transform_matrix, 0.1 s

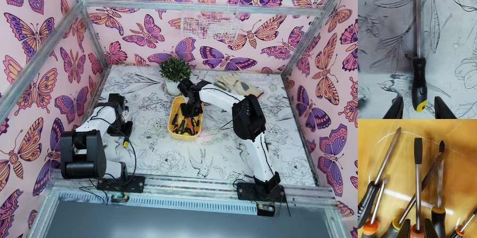R 359 23 34, 11 15 -98, 28 -95 -11, 14. L 217 327 53, 10 0 -99, -1 -100 0, 34. Camera -198 48 854, 55 2 -84, 6 -100 1
right matrix: 0.954 0.281 0.107 0.359 0.264 -0.953 0.148 0.023 0.144 -0.112 -0.983 0.034; gripper: 0.014
left matrix: 0.995 -0.007 0.104 0.217 -0.007 -1.000 0.002 0.327 0.104 -0.003 -0.995 0.053; gripper: 0.034

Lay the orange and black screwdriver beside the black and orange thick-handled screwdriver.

right matrix: 0.954 0.282 0.107 0.360 0.265 -0.953 0.148 0.024 0.143 -0.113 -0.983 0.026; gripper: 0.015
left matrix: 0.995 -0.005 0.102 0.217 -0.005 -1.000 0.002 0.327 0.102 -0.002 -0.995 0.053
